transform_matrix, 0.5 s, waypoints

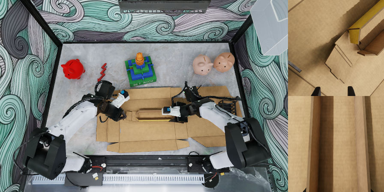R 250 -133 22, -1 57 -82, 100 1 0, 56. L 242 127 63, -2 -42 -91, -55 -75 36, 30. Camera 39 10 893, 35 0 -94, 0 -100 0
right matrix: -0.009 1.000 -0.006 0.250 0.818 0.011 0.575 -0.133 0.575 0.000 -0.818 0.022; gripper: 0.056
left matrix: 0.832 -0.555 -0.021 0.242 -0.511 -0.750 -0.421 0.127 0.218 0.360 -0.907 0.063; gripper: 0.030

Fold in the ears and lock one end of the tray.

right matrix: -0.010 1.000 -0.006 0.250 0.819 0.011 0.574 -0.133 0.574 0.001 -0.819 0.022; gripper: 0.055
left matrix: 0.999 0.030 0.017 0.242 0.035 -0.864 -0.501 0.150 0.000 0.502 -0.865 0.060; gripper: 0.029
